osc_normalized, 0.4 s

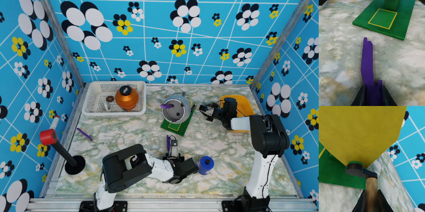R 504 -165 72, 63 69 -36, 71 -32 62, 19. L 251 4 15, 81 1 -59, 1 -100 -1, 27. Camera -126 86 876, 62 -2 -78, -1 -100 2

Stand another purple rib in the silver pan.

[-0.028, 0.023, -0.062, 0.001, 0.003, 0.002, 0.82, -0.019, 0.021, 0.326, -0.124, 0.092, 0.020, 1.00]
